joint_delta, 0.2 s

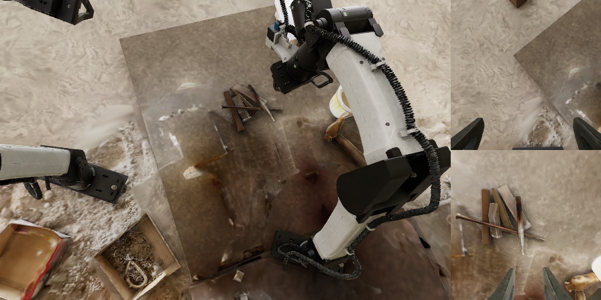R joints 31 119 117 -78 -1 -15, 369 -92 157, 13 10 -99, 72 -70 2, 30. L joints 12 78 98 -83 7 12, 282 361 297, 46 -2 -89, -2 -100 1, 94. Camera 7 3 701, 27 -3 -96, 31 -94 11

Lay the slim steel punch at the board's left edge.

R534622599493514488499
